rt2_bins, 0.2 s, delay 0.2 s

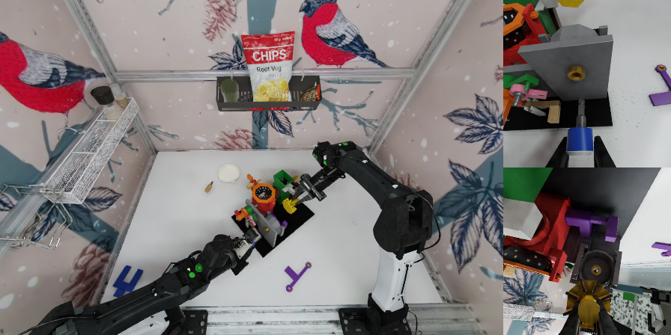R 333 -94 163, -25 67 -70, -80 -54 -24, 16. L 204 73 98, 55 -61 -56, -80 -59 -14, 22. Camera -51 62 798, 65 0 -76, -1 -100 -1

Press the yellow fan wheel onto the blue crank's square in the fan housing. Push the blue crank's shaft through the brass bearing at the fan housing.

0 127 131 126 127 130 130 255 129 129 128 128 129 128 255
